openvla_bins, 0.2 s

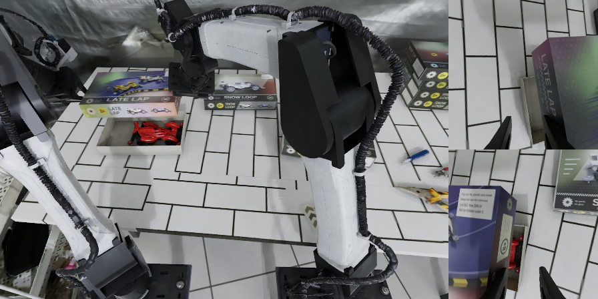R -92 -140 648, -24 21 95, 97 4 23, 34. L -367 -135 658, 32 18 93, 95 -7 -31, 34. Camera 549, -2 -63 -77

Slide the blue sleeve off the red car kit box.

129 129 129 128 130 128 91 128 128 128 128 129 128 94
